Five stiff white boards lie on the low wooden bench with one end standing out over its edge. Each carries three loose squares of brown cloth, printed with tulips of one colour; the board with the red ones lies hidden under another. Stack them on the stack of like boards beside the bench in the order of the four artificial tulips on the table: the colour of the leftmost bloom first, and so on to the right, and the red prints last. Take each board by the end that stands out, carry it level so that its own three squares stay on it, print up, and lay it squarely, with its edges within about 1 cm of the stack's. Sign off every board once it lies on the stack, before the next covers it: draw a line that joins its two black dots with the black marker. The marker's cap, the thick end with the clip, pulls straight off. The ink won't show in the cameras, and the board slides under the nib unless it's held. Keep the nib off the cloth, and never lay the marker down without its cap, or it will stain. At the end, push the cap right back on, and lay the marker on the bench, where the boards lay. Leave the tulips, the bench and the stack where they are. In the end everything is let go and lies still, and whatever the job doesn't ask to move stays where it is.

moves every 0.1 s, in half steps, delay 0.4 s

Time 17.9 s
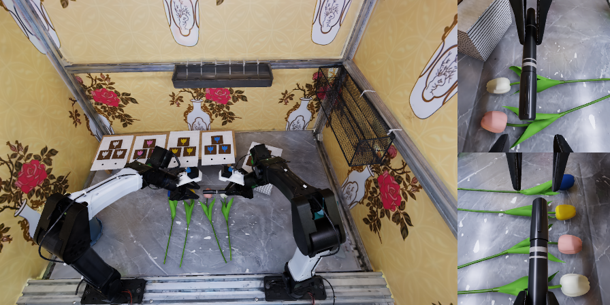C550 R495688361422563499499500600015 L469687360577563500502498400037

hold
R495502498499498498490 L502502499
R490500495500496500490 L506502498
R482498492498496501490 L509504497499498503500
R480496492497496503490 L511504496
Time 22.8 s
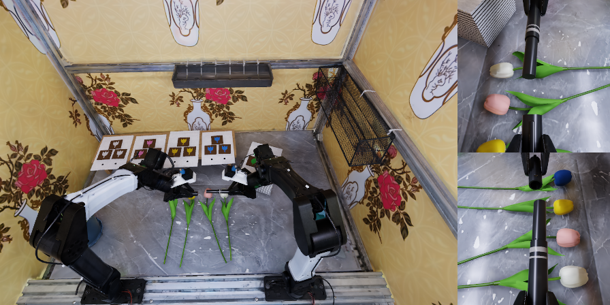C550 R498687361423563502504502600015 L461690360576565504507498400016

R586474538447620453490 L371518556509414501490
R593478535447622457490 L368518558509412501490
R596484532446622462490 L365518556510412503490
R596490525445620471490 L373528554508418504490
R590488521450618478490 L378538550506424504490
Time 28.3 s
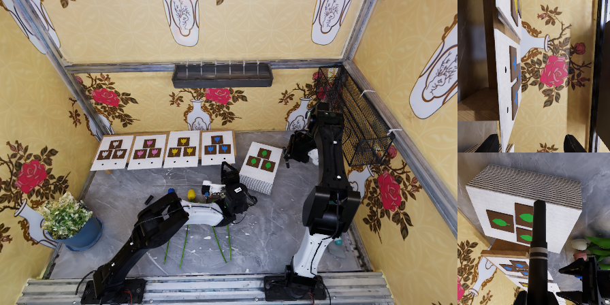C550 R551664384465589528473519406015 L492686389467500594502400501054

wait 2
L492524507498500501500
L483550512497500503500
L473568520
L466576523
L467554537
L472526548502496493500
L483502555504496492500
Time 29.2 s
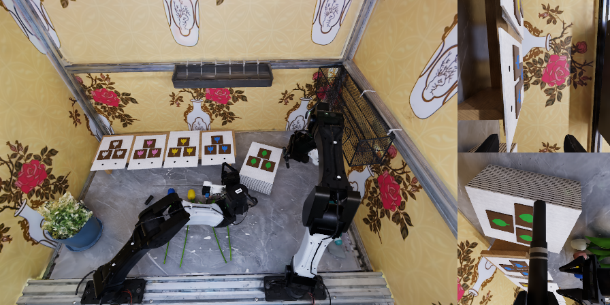C550 R551664384465589528473519406015 L492689389467501594503400502054

L493492558503494490500
L493496553501494496500
L491504548
L491510529
L493512515
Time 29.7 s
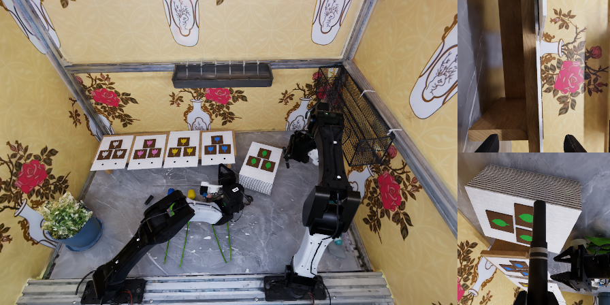C550 R551664384465589528473519406015 L488696396464501593504400503054

L496502506498500501490
L498494505501500497490
L496494506501500497493
L496494506
L496494506
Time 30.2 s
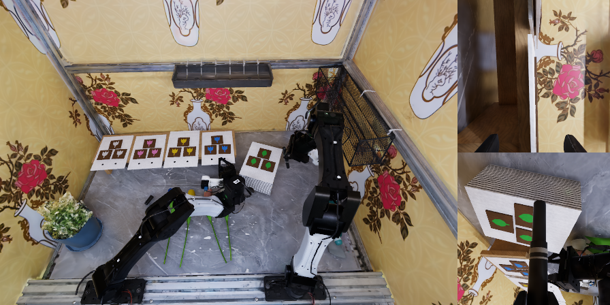C550 R551664384465589528473519406015 L487695402462501592503400503053

L496494506
L494494506
L494494506
L496494506
L498494505
L498494505
L497494503
L499496503
L500496500
L500496500
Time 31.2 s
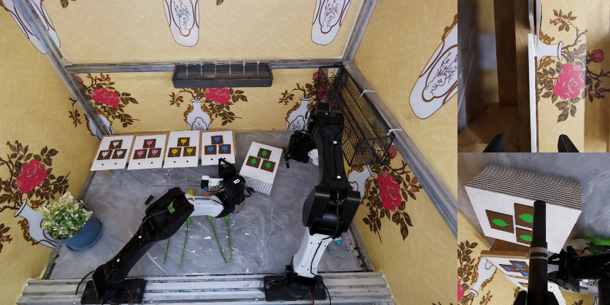C550 R551664384465589528473519406015 L487695402462501592503400503045

L500496500
L500496500
L500496500
L500496500
L500496500
L500496500
L500496500
L500496500499500498460
L500496500499500498460
L500494500501500497477
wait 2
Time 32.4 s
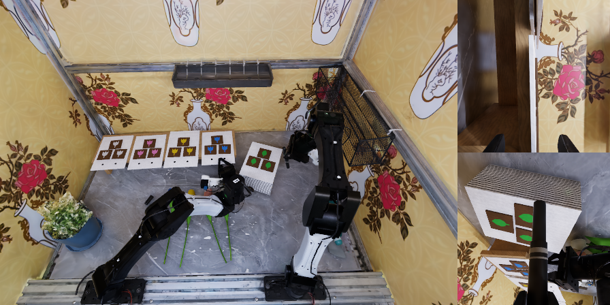C550 R551664384465589528473519406015 L487696402462502592503400503034

hold
hold
L499478498501500502498
L499454498504500499498
L502434495504502499498
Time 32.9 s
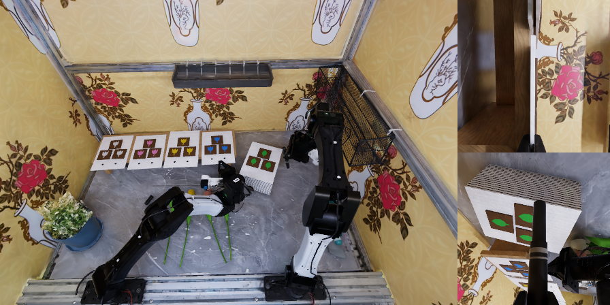C550 R551664384465589528473519406015 L487695403462502592501400502002

L504418492506504498498
L523428469506516500498
L542450445504528501498
L571478420503540503498
L601490402504550501498
L623504410508548497498
L628516425507542495498
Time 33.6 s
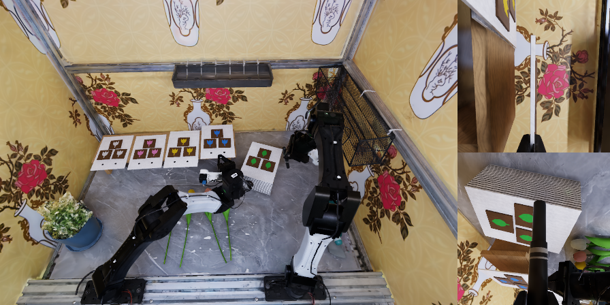C550 R551664384465589528473519406015 L487683401464500593501400500003

L626516442509534495498
L624526454507526495498
L607542460506520498498
L588548462504516501498
L556560474503512501498
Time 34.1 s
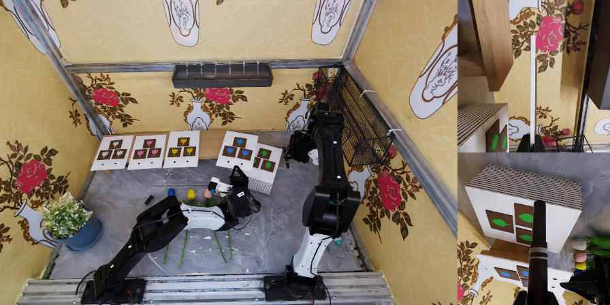C550 R551664384465589528473519406015 L507681385491498600503400498003

L533568484503508501498
L514570493
L508566497502502499498
L505538496502502495498
L503510497504502492498
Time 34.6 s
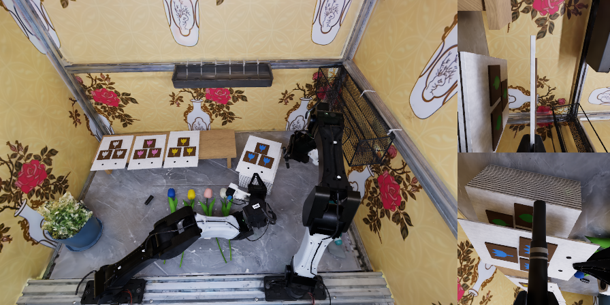C550 R551664384465589528473519406015 L524686379502495600501400495003

L505500496504502492498
L505502496502502493498
L504504494502502495498
L504504494502502495498
L504504494502502495498
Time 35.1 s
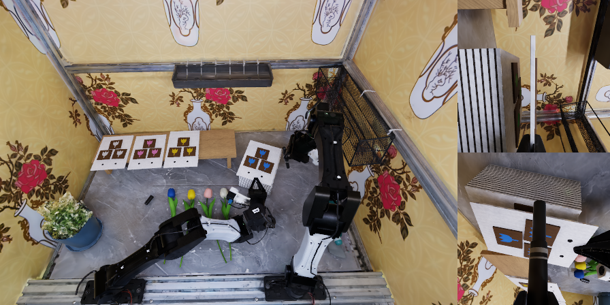C550 R551664384465589528473519406015 L524692379503495600503400495003

L505504496502502495498
L505504496
L505506496
L503510497
L503512497
L503514497
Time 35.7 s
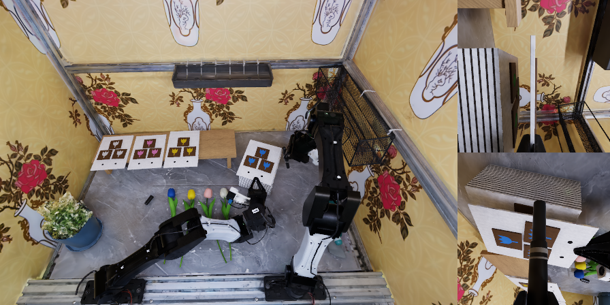C550 R551664384465589528473519406015 L524691379503495600501400495003

L503512497
L504506499
hold
hold
hold
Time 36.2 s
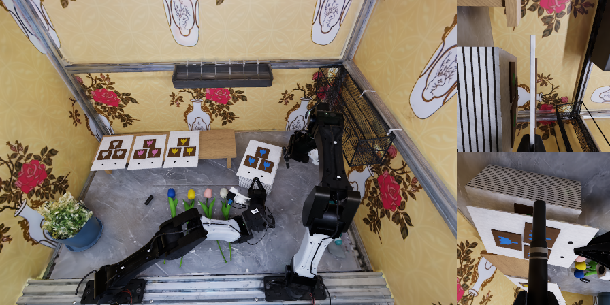C550 R551664384465589528473519406015 L524692378503494600499400494003

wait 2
L500510500496500501498
L500520500494500500498
L503528501492500501498
L504534501489500500498
L503526501491500499498
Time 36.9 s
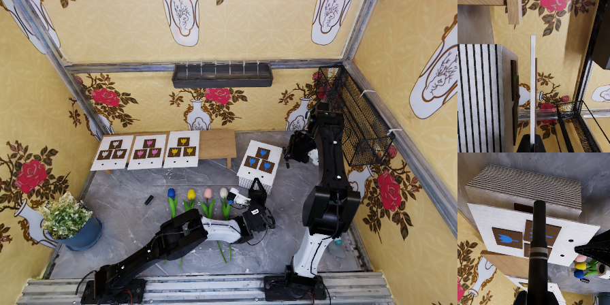C550 R551664384465589528473519406015 L525692378503494600500400494003

L500518500493500498498
L500512500497500499526
L498506501497500499526
L498504501499500498519
L497504499
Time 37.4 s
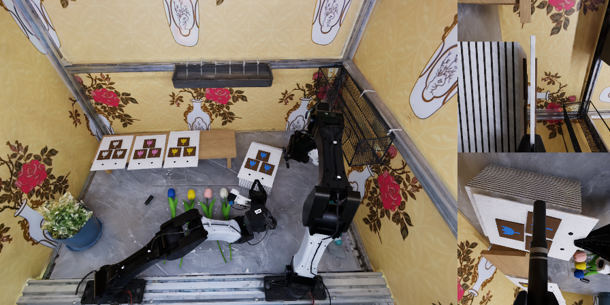C550 R551664384465589528473519406015 L525696378504498600500400498003

L497504499
L497504499
L509506488500504523524
L520506478501508544524
L529508473506510589536
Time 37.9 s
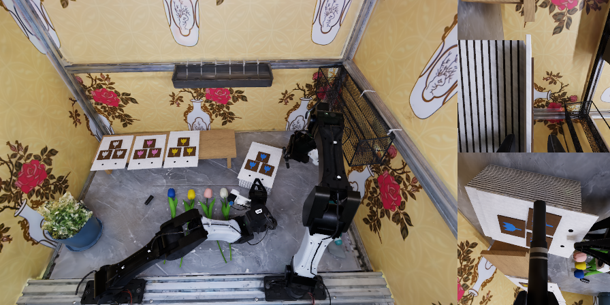C550 R551664384465589528473519406015 L526696378504499600500400499027

L532508470510512624523
L530508472515512650530
L528510477519510661518
L518508485520506663510
L509506490522502662500
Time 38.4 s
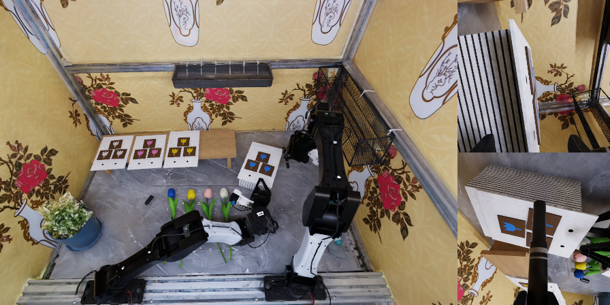C550 R551664384465589528473519406015 L528697376508499600521402497067

R489504504498496511490 L502506493520498646500
R477508508495492523490 L500502494519498631500
R446514511493482545490 L496500506515498590500
R419520516490474567490 L492500520509500556500
R408526516488470572490 L492500526506502530500
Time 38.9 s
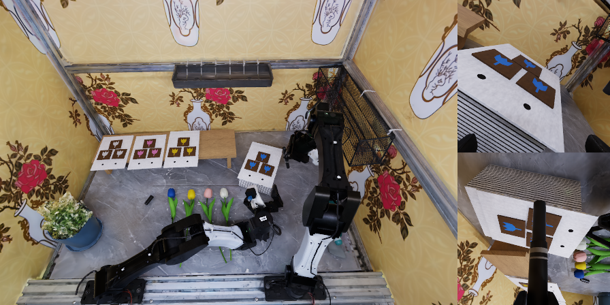C550 R551664384465589528473519406015 L533697372515499599589456486090

R405522513489472572490 L496500529503504516500
R417518511493478558490 L496500536503506509500
R427516509495482546490 L498500537502510506500
R439516513501488532490 L502500535501512504500
R450520516502492523490 L505500532501514502500
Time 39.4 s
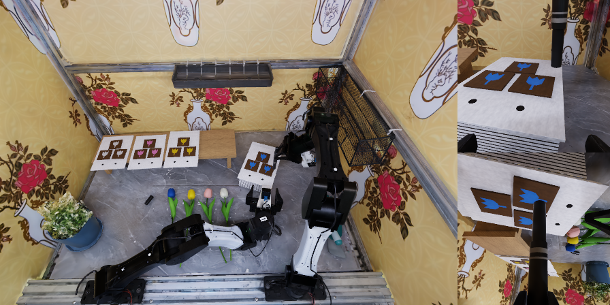C550 R542668386440578520479508403015 L534697372517499599599500483090

R461524516501496515490 L500500530501510502488
R468520518501498510490 L495500527501504502488
R478510516501500510490 L493498517503502501492
R488500515501500510490 L495498510
R493496509501500508490 L496498506
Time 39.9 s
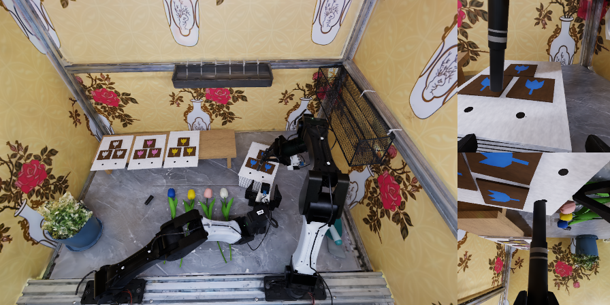C550 R531671387425565513486503401015 L534697377523499597597502477088

R492498507499500509490 L494498506
R491498505499500509490 L494498506
R493498505499500509490 L494498506
R493498505496500508490 L494498506
R492498503496500508490 L494498506
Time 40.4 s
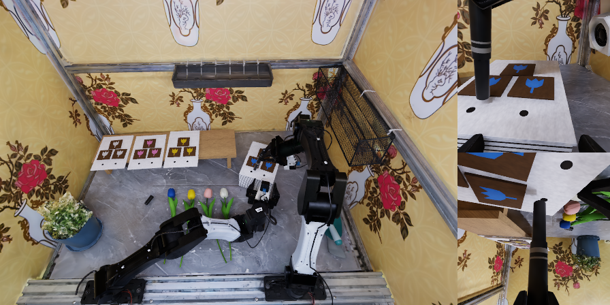C550 R529673389424564514486505401015 L534698378525500597597503475079

R492500503496500508490 L494500506
R495502504498500505490 L494500506
R497504503 L495504504
R499504503 L498504501
L499504498
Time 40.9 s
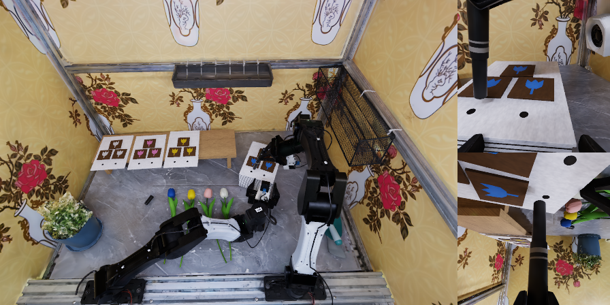C550 R528672389423563515486506401015 L534697379525499597597503475079

L499504498
hold
hold
hold
hold
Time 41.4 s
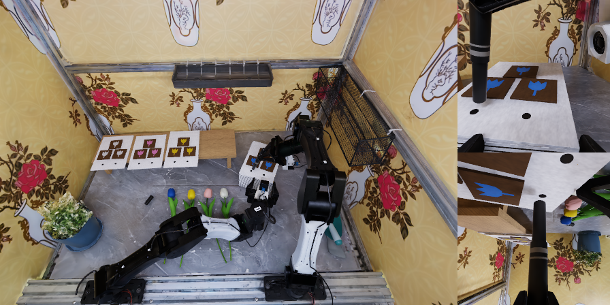C550 R528673390422561514486504401015 L533697379525498597597503475079

hold
R485508499502494493490
R468514501506488487490
R462522501508486480490
R467530503508486476490
R485532505508492474490
R498532507507494472490
R520524508503502480490
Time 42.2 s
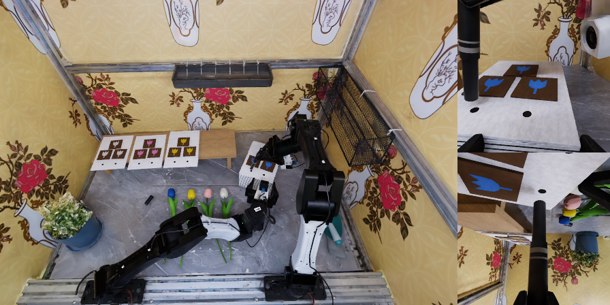C550 R524673389423562512489505401015 L533697379525499597597503475079

R536518506499508485490
R548514504495512491490
R556512501491514493490
R560512496489516493490
R558512490485514495490
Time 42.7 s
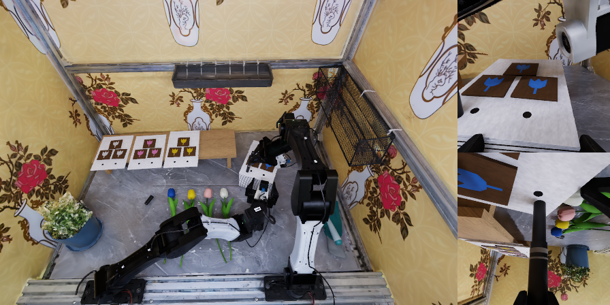C550 R520676389429569508496508400015 L533697379525499597597503475079

R555512487485514495490
R553512483483514495490
R553514483483514495490
R553512481483514495490
R551512482484514497490
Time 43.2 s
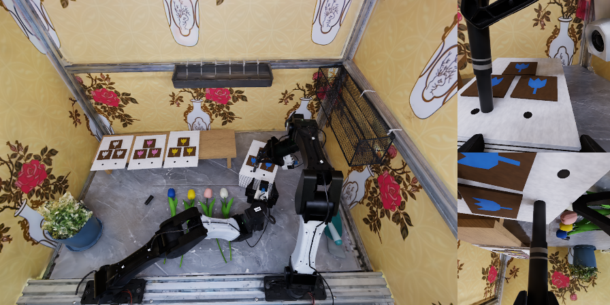C550 R528676389429570511489504401015 L533697379525499597597503475079

R548512481484514497490
R535502485489510504490
R519496489493508509490
R500490494496504514490 L501498485500496500511
R487484498500500517490 L500498470499490498511
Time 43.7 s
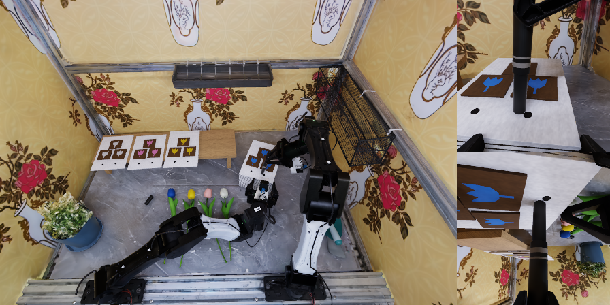C550 R536676387429569513480497402015 L533698379525499597597503475079

R486470490507496508490 L490484459499490498507
R490456482514494497490 L484468448499492496500
R503442473521492476490 L454452455498490477495
R515424465530492460490 L428418470498484452495
R546428469528502437490 L388394502495474408483
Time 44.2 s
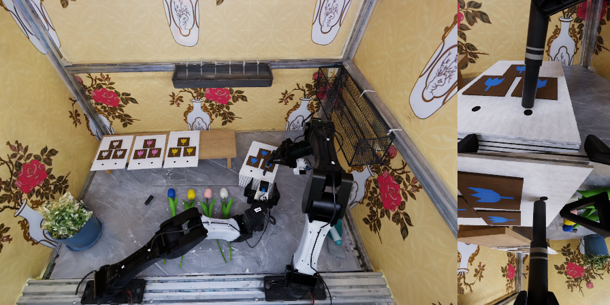C550 R538674387426566514476495403015 L533698378524499597597504476089

R578444474523516422490 L362388524494468377486
R584472485512522428490 L343402537495464362484
R577494490506522439490 L331418545497462359491
R556510495498516458490 L327434540503462365491
R538516495497510473490 L329444533508464374495
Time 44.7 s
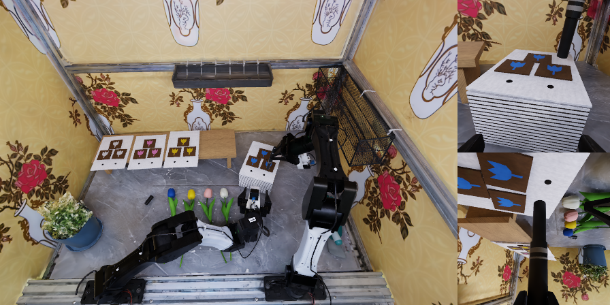C550 R540664384437574522478510403015 L522697370519502598598489482075

R526506495500506483490 L330452529515464380500
R518504496500504487490 L328458529519464385500
R514502497500504489490 L332462528521464393500
R514500497501504491490 L338464528521466397500
R512500498501502491490 L377466518519474417500
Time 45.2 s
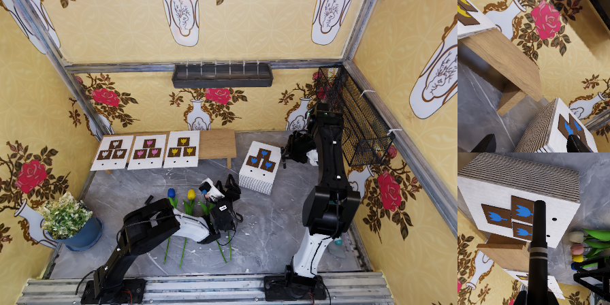C550 R549664383460588527474517405015 L490689378495500600567426503059

R511500496502502493490 L413470512517480435500
R509498497502502493490 L462482505511490460500
R508498497 L487494500505496479500
R505498496 L496496499500498489500
R501496496 L497496499
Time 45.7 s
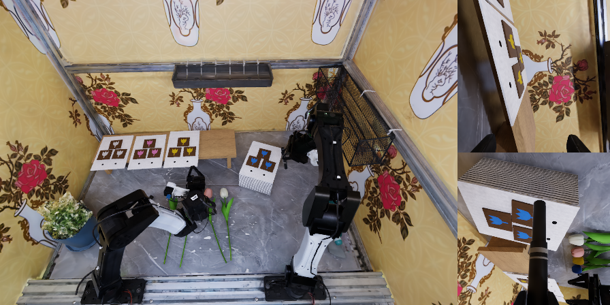C550 R550664383462589527473517405015 L458685384473500596515401504059

R499496496 L497494499
R499496498 L497490499
L496490499
L496488499
L497488499
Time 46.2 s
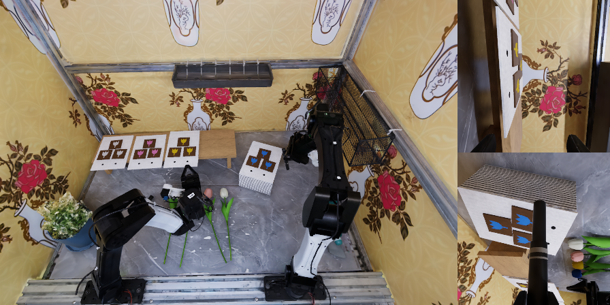C550 R551664382464590527473517405015 L456685385472501596502400501059

L497490499
L497494499
hold
hold
hold
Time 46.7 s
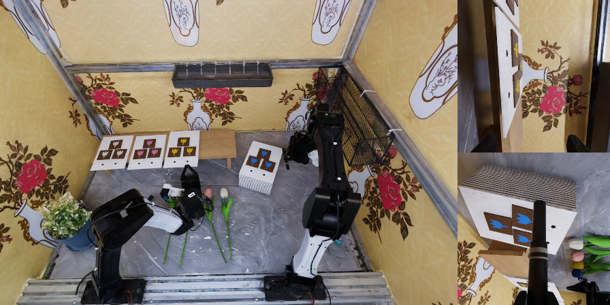C550 R551664382465590527473518405015 L456685384472501596501400502059

hold
hold
L499514509
L497532516501498502500
L496550525
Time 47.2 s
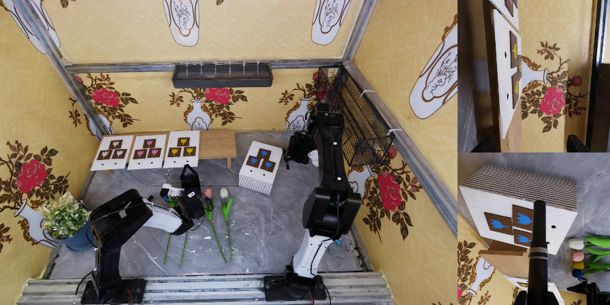C550 R551664382465590527473518405015 L455684384471502596502400502059

L494568532
L495558540
L499540545
L506516553501506497500
L507508555499506498500
L508512552498508501500
L509520548495508504500
